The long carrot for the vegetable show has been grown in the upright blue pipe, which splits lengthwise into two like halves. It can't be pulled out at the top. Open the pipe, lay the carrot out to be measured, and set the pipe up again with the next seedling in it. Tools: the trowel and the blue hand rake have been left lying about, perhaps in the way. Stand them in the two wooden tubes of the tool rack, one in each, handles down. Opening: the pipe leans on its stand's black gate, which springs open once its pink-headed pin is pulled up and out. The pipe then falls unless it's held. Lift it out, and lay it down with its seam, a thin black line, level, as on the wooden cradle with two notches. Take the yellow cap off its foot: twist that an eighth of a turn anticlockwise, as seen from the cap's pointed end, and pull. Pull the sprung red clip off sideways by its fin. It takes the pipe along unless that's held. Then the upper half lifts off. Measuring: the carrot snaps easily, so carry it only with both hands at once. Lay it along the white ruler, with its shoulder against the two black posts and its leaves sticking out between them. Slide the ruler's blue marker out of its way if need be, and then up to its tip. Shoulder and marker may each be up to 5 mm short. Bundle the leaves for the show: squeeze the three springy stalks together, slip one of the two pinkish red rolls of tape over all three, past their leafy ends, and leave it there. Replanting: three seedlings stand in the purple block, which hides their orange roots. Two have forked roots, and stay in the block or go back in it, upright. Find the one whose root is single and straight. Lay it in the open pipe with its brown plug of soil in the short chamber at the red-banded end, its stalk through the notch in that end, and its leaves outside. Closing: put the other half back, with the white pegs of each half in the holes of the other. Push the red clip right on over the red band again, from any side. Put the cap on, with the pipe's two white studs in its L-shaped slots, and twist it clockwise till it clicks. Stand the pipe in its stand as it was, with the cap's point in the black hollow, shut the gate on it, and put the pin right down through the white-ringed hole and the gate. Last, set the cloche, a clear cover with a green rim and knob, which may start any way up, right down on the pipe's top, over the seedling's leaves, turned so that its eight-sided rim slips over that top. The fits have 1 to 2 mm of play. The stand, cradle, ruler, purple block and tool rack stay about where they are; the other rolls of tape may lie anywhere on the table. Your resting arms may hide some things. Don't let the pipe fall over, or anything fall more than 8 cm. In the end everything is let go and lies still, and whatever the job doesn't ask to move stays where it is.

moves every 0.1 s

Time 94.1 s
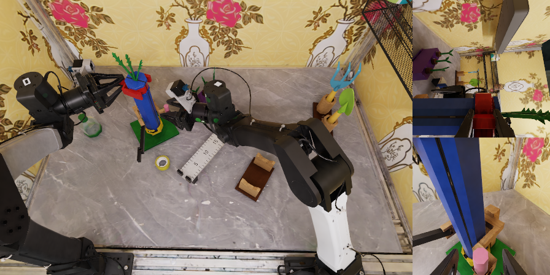C560 R462642359407523528530503595049 L440612362585501552505400493022

R500494501
R500490501
R500489502503501502500
R499488502503501502500
R499487502504501503500
R508483505505504503500
R517479507506508503500
R528472503506514503500
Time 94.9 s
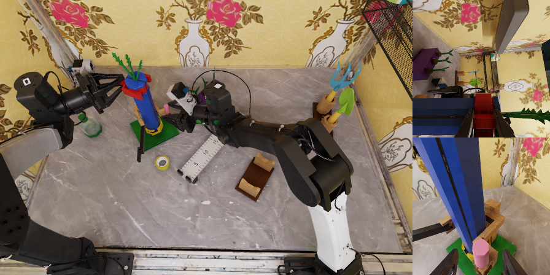C560 R463646359408526529532505595049 L440612362585501552505400493022

R535460499506520503500
R525444500509521506500
R512433503512520508500
R502440504512519509500
R498453498508518508500
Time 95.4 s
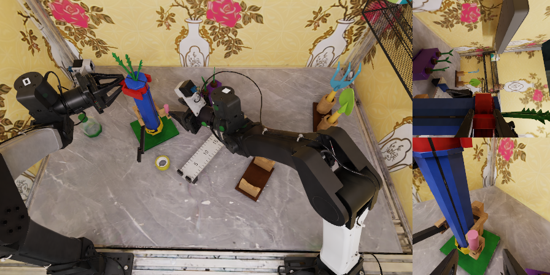C560 R469638358416525548550502587049 L440612362585501552505400493022

R495455494507522508500
R494448492508526509500
R492444490509528511500
R492445488510528513500
R494455490509528513500
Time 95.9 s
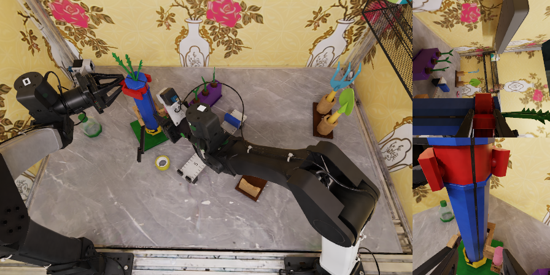C560 R461632352429522567568500573049 L440612362585501552505400493022

R497463493508528512500
R502466498507523512500
R502471501506519511500
R502477504505515509500
R500482502504512508500
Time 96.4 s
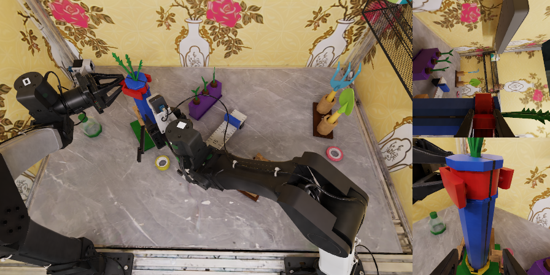C560 R458629349442517580581499559049 L440612362585501552505400493022

R498483498504510507500
R497482497503508507500
R497481497503508507500
R497482497503507507500
R498484498503507506500
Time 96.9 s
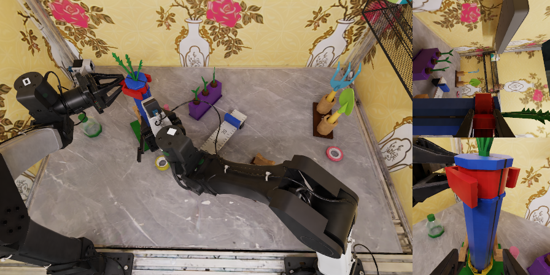C560 R455630348448516584585500553049 L440612362585501552505400493022

R499486499503505506500
R501485500503504506500
R502483501503504506500
R502482500503503506500
R502482500503503506500
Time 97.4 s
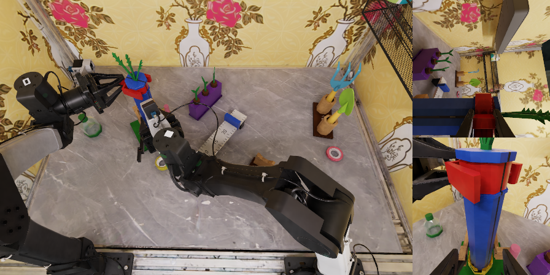C560 R455631348449516585586499551049 L440612362585501552505400493022

R501482500503503506500
R501481500503503507500
R501482500503503507500
R501482499503502506500
R500482499503502506500
R500482499503502506500
R500482499503502506500
R500481499503502506500
R500481499503502506500
R500482499503502506500
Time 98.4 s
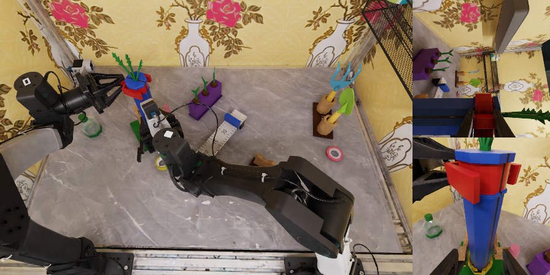C560 R455631348450516585586499551049 L440612362585501552505400493022

R501483500503502506500
R501483500503502506500
R501483500502502506500
R501483500502502506500
R500483500502501506500
R500484500503501505500
R500484499503501505500
R500484499503501505500
R501484500503501505500
R501484499503501505500
R501483499503501505500
R500482500503501505500
R500482499503501505500
R501482500503501505500
R501483499502501505500
R501483499502501505500
R501483499502501505500
R501483500503501505500
R500483499503501505500
R501483499503501505500
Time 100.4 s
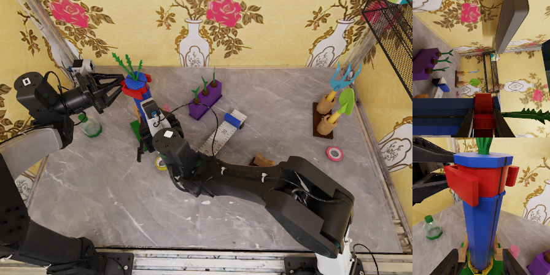C560 R455630348450515586586500550049 L440612362585501552505400493022

R501484499502501505500
R501484499502501504500
R501484499502501504500
R501484500502501504500
R501484499502501504500
R501484499502501504500
R501485499502501504500
R501485499502501504500
R501485499502501504500
R501485499502501504500
R501485499502501504500
R501485499502501504500
R501485500502501504500
R501486500502501503500
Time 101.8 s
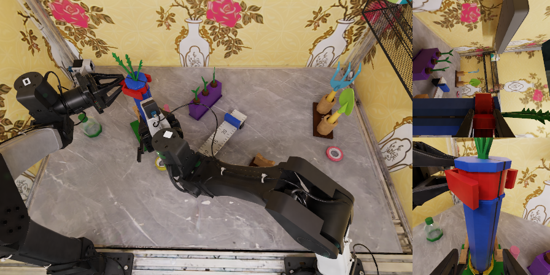C560 R455629348451514586587501550049 L440612362585501552505400493022

R501487500502501503500
R501489500502500503500
R501490500
R501490500
R501491500
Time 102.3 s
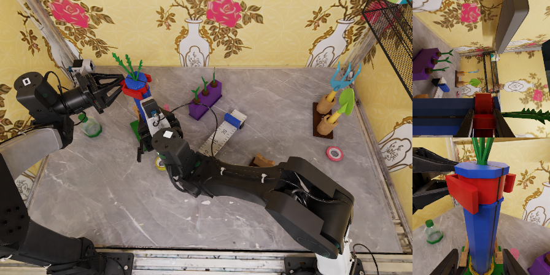C560 R455628348451512586587502549049 L440612362585501552505400493022

R501492500
R501492500
R501491500
R501490500
R501490500
R501490500
R501491500
R501491500
R501491500
R501491500
R501491500
R501491500
R501491500
R501491500
R501492500
R501495500
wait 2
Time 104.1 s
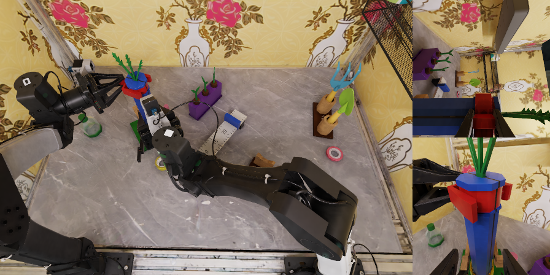C560 R455625348451511586587503549049 L440612362585501552505400493022

R500502500
R500502500
R500502501
R500502501
R500502500
R500502500
R500502501
R500502500
R500502500
R500502501
R500502500
R498502504500500499517
R496502507500500499517
R491502515500500499509
R489508521
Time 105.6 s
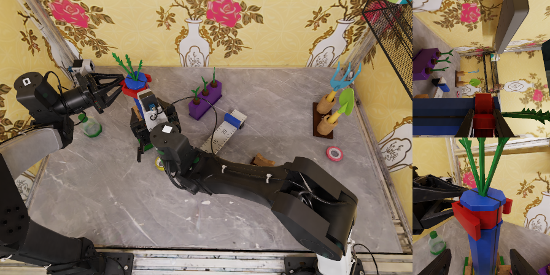C560 R453618349450505587587506550065 L440612362585501552505400493022

R489519519498500496500
R491535518496501493500
R491544516494500491500
R492542512495500491500
R492537512495500492500
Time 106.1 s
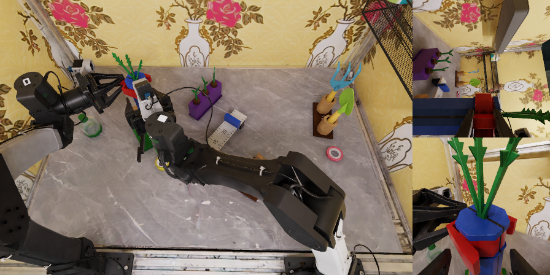C560 R451616354451504587587507549065 L440612362585501552505400493022

R493535512496500492500
R493534513496500492500
R494537513496500492500
R493538513495500492500
R493539513495500492500
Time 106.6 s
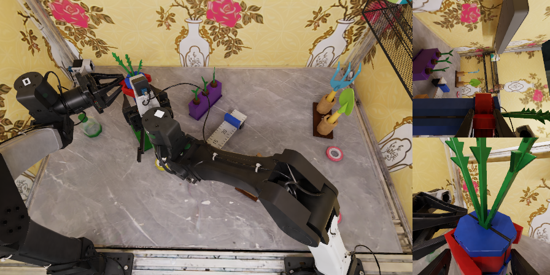C560 R449616357450503587587507550065 L440612362585501553505400493022

R495538513495500492500
R497538511495501492500
R498539510495501492500 L502501498
R499539509496501492500 L503501497
R499539509496501492500 L503501497
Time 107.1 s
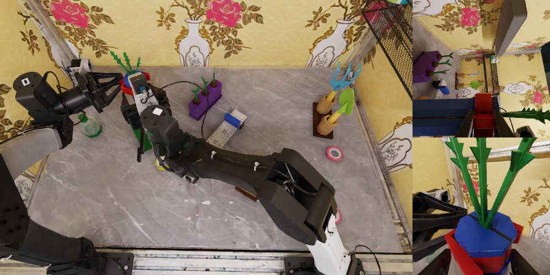C560 R448616358450503586586507550066 L439612363584500555505400493022

R499539509496501492500 L503501497
R499539509496501492500 L503501497
R499539509496501492500 L503500497
R499539509496501492500 L503501497
R499539509496501492500 L503501497
R499539509496501492500 L503501497
R500538508495501492500 L503501497
R500538507495501492500 L504501496500503500500
R500538507495501492500 L504501496500503500500
R500538508495501492500 L504501496500503500500
R500536507495501492500 L504501496500503500500
R500537507495501492500 L504501496500503500500
R500536507495501492500 L504501496500503500500
R500537507495501492500 L504501496500503500500
R500537507495501492500 L504501496500503500500
R500536507495501492500 L503501497
R500537507495501492500 L503501497
R500537507495501492500 L503501497
R500537507495501492500 L503501497
R500536507495501492500 L503501497
R500535507495501492500 L503501497
R500535507495501492500 L503501497
R500535507495501492500 L503501497
R500535507495501492500 L503501497
R500535507495501492500 L503501497
R500535507495501492500 L503501497
R500535507495501492500 L503501497
R500535507495501492500 L503501497
R500535507495501492500 L503501497
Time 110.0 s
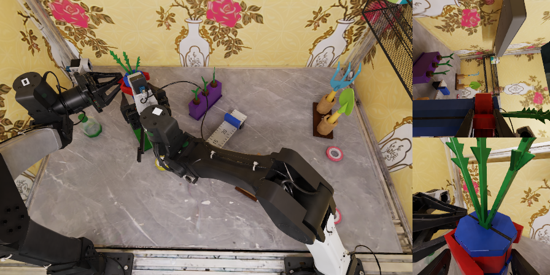C560 R447616358450503587586507550066 L439612363583500555505400493022

R502536505495501492500 L503501497
R504537502495501492500 L503501497
R504539501495501492500 L503501497
R505542501495501492500 L503501497
R504545502495501492500 L503501497
R503548503495501491500 L502500498
R502551505494501491500
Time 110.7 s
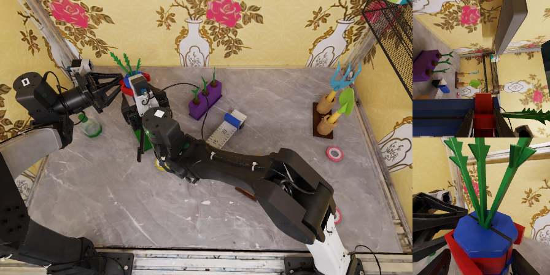C560 R448616357449501586586508551066 L440612363585500553505400493022

R501554506494501490500
R502553506494501490500
R502553506494501490500
R502552506493501489500
R502551506493501489500
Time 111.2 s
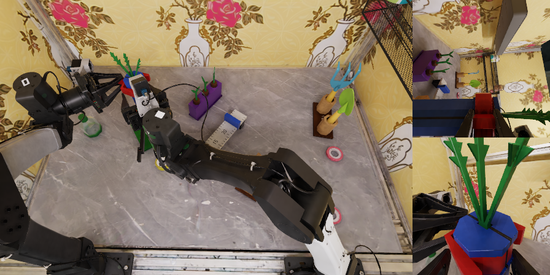C560 R447616357449500586586508551066 L439612363585500553505400493022

R502547507493501489500
R501544508493502489500
R501541509493502489500
R500538510493502489500
R500538509493501489500
R501538509494501490500 L502500499
R502538509494501491500 L503500499
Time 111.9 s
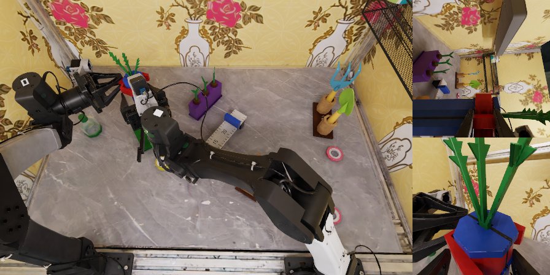C560 R447616358449502586586507551066 L439612363584500554505400493022

R502538509494502491500 L503500499
R502538509494502491500 L503500499
R502538509494502491500 L503500499
R502538509494502491500 L503500499
R502538509494502491500 L503500499
R503533507494502491500 L503500499
R504529504494501491500 L503500499
R505524503494501491500 L503500499
R506520501494501491500 L503500499
R509519498494501491500 L503500499
R510518494495501491500 L503500499
R511521492496501492500 L502500499
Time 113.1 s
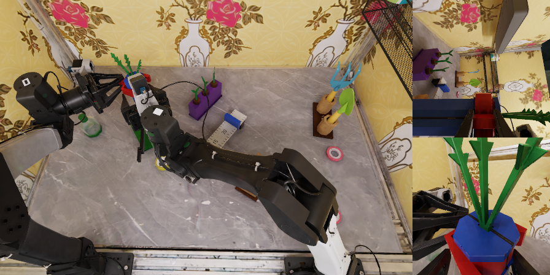C560 R448616357449504586586506551066 L440612362585500552505400493022

R511524490496502493500
R509523493497502494500 L497499503
R508526496497502494500 L494499505500496500500
R506522497498502496500 L490499509500493499500
R505519497498501497500 L487499512499490499500
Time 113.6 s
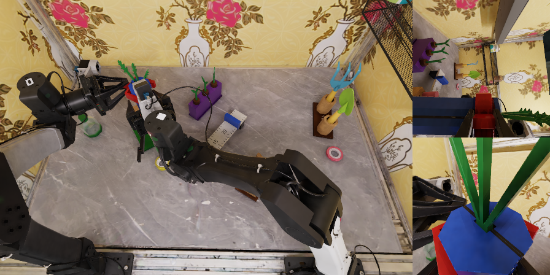C560 R450621355450509586587504550066 L444612359590500544505401491022

R504518498499501497500 L486499514499489499500
R503519498 L485499515499488499500
R503519498 L485499515499488499500
R503519498 L485499515499488499500
R502519498499501497500 L485499515499488499500
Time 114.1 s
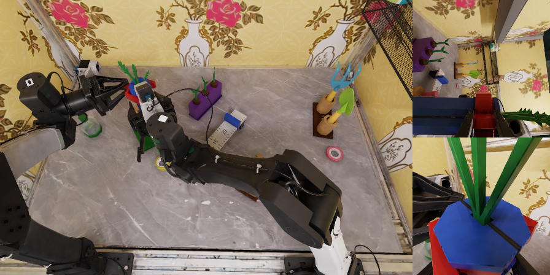C560 R451622355450508586587505550066 L444612359590500544505401491022

R502518499499501497500 L485499515498488499500
R502519499499501497500 L486499514499489499500
R502519499498501497500 L488499513498490499500
R502520499498501496500 L488499513498490499500
R502520499498501496500 L488499513499490499500
R502520499498501496500 L488499513498490499500
R502520499498501496500 L488499513498490499500
R502520499498501496500 L488499513499490499500
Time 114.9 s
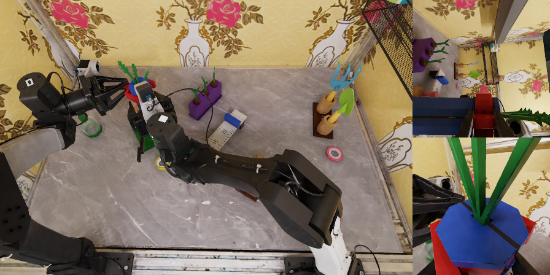C560 R451621355450507586586505550066 L444612359590500544505401491022

R502520499498501496500 L488499513498490499500
R501518499498501497500 L488499513498490499500
R500514499 L488499513499490499500
R499511499 L488499513498490499500
R499509499 L488499513498490499500
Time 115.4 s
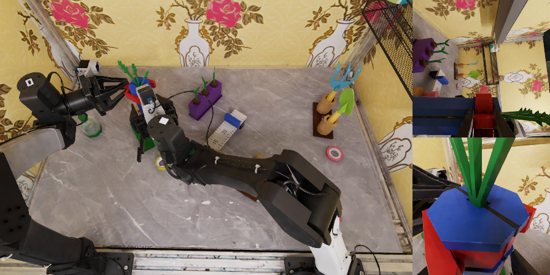C560 R452624355451509587587504549066 L444612359590500544505401491022

R499508499 L488499513498490499500
R499508499 L488499513498490499500
R499507499 L488499513498490499500
R499507499 L489499511498491499500
R498505499 L491499509499493499500
R499505499 L495499506499496499500
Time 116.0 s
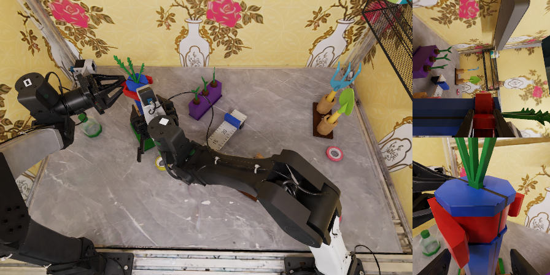C560 R452625355451510587587504549066 L441612361587500550505400492022

R498504499 L498499504
R498504499 L498499503
R498504499 L499499502
R498504499 L499499502
R498504499 L499499502
R497506502 L499499502
R495507505501499500500 L499499502
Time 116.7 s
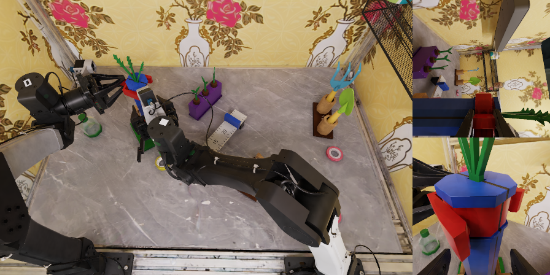C560 R452627355451511587587503549066 L441612362586500551505400493022

R494506507 L499499502
R493502509
R494493508503499502500
R494486509504499503500
R494485510503499503500
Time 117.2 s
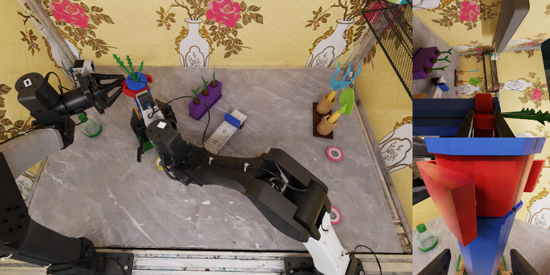C560 R450631357451511587587502549066 L441612362586500552504400493022

R494486510503499503500
R496486509
R498485507
R498485505
R498487504
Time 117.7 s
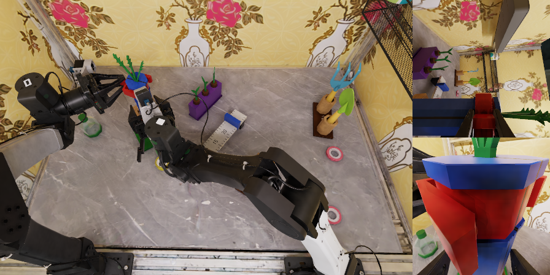C560 R449629358451509587587503549066 L441612362586500552504400493022

R499490504
R499490504
R499490504
R499490504
R499490504
R499490504
R499492503
R500495501
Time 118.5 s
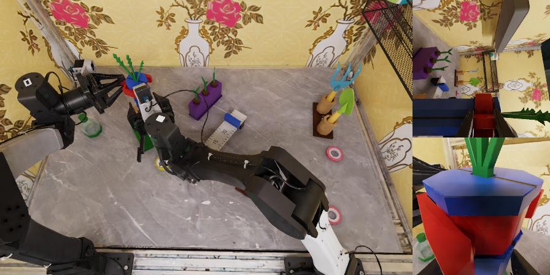C560 R448627359451508587587503549066 L441612362586500552504400493022

hold
hold
hold
R500498500
R500498500
R500497500
R500497500
R500497500
R500497500
R500497500
R500497500
R500497500
R500497500
R500497500
R500498500
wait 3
R501499500500500500460 L500500500500500500490
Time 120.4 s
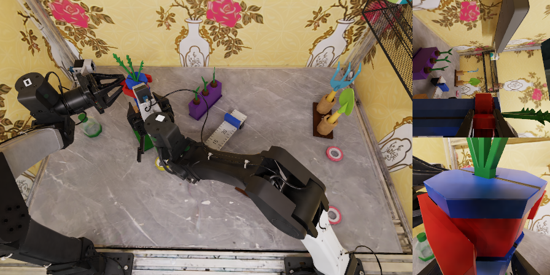C560 R448627359450508586587503550066 L441612362586500552504400493022

R501499500500500500460
R499499499500500500460
R500499499500500500460
R500499499500500500460
hold
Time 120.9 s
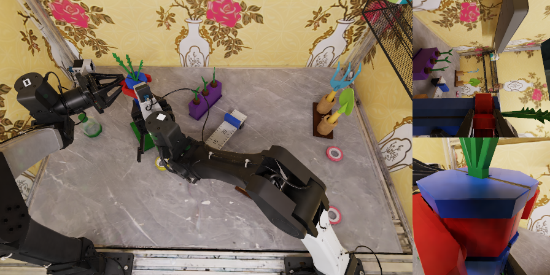C560 R449627360450509586587503550048 L440612362585500552504400493022

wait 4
L495499502500498501490
L491498505500497501490
L488498507500496501490
L484498509500495501490
L480498510500493501490
L476498512501492501490
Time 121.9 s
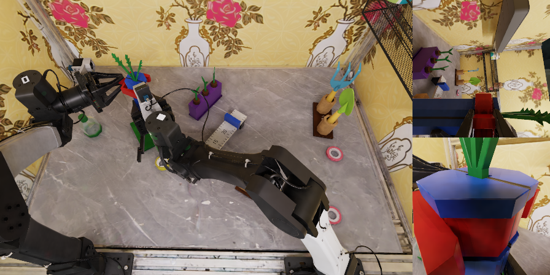C560 R448627360450509586587502550048 L440612363586501551505400493022

L470497513501492501490
L466497514501493501490
L471498512500494501490
L477499509500497500490
L483500505500499500490
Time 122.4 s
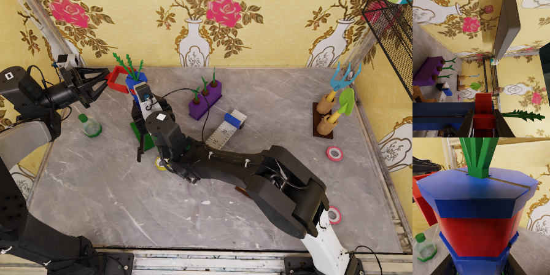C560 R449627360451509587587503549048 L430611367583501555506400493022

L488501502499502500490
L491500499499504500490
L492498498499505500490
L492499497499506500490
L494501497498505500490
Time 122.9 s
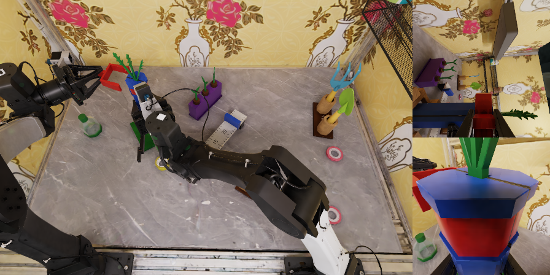C560 R449627360451509587587503549048 L425610368584501554506400492022

L497502496498504500490
L499503496499503500490
L500502496
L500502497
L499502497
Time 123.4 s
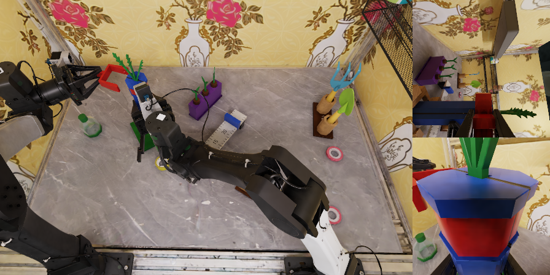C560 R449627360451509586587503549048 L425610368585501552506400493022

L499502498
L499502498
L499501498
L499501497
L500501497
L499501497
L499500497
L499500497
L500501497
L500500497
L500501497
L500501497
L500500497
L500500497
L499501497
L500501497
L500500497
L500500497
L500501497
L499501497
R501493499501500501490 L492503497496498499490
R502486499501500502490 L484504497492496498490
R503482498 L477506497489493497490
R504479499 L475505497488492497490
R506479499501502502490 L483500501489490499490
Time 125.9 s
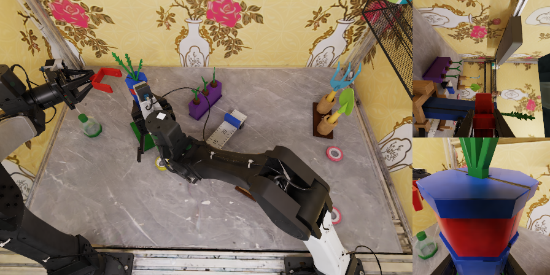C560 R449627359450510586587502550048 L419614368582504557503400503021

R508480498501503501490 L491495504490489501490
R510480495500504500490 L497491506492488503490
R511481491500505499490 L498490506492488504490
R515474486502505503490 L500490509490485504490
R518465484505505508490 L501490512487483504490
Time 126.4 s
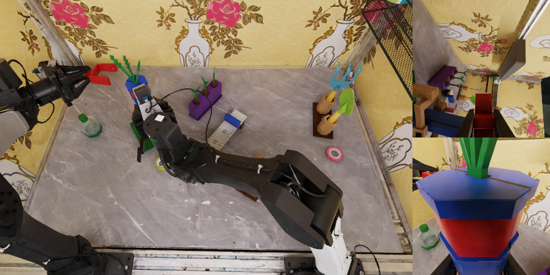C560 R452626354451516586587499549048 L415614373571515569503402518021

R521469481504504507490 L501493511485480505490
R522473480503504504490 L499495509483479506490
R517467473502498504490 L497500504482480506490
R511462468501493503490 L495504501482480506490
R506462472501492504490 L495506497485484505490
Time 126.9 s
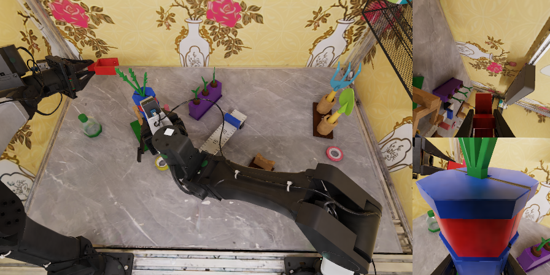C560 R459623342450521584585495552048 L415615377552534578505407537021

R505465480501491502490 L494510493484484507490
R507473486501490499490 L494512491484483509490
R510483489500490496490 L493513488483483511490
R512486490500489494490 L493515484482483513490
R515485492499487491490 L490516481482483514490
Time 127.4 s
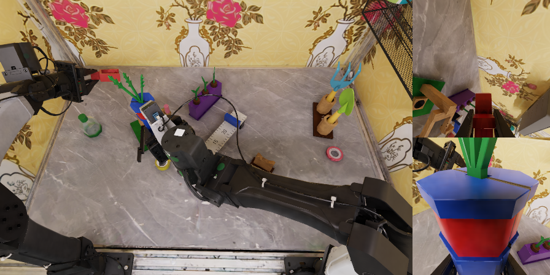C560 R462619333440529575576491564048 L413623375532556576508418557021

R520483494499485489490 L488518479482483515490
R524482493499483487490 L487518475482484517490
R524484491499481486490 L486517472482484518490
R522487489498480484490 L485516468483486519490
R520489489498479484490 L483515465483487520490
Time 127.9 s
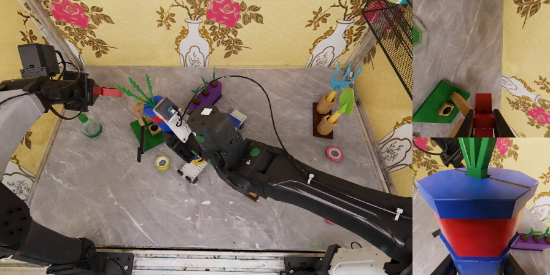C560 R474618329435547560559482578048 L410632369507576565512435575021

R519486490498479484490 L482515463483488521490
R519480490499479485490 L481517461483489522490
R520477489500478486490 L482519459482490523490
R521478488500478486490 L481521456482491524490
R522483488500478485490 L480521456482492525490
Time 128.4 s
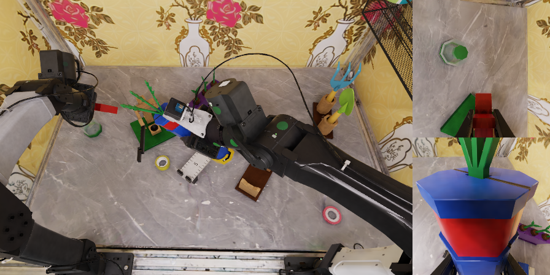C560 R484617325436565541535476591048 L406639359480585549518454587021

R523487488499478484490 L480519456482492526490
R523492488499478484490 L479516458483493527490
R523498490498478483490 L479514459484494528490
R523507492497479480490 L478514460484495528490
R524514495496480478490 L478513462485496528490
